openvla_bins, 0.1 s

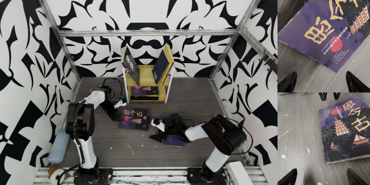R 90 246 904, -84 17 52, 25 -73 64, 84. L -147 161 946, 37 63 69, 56 44 -70, 84. Camera 891, 0 -62 -78

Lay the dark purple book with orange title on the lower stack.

128 128 129 128 127 127 236 128 128 127 125 126 113 224
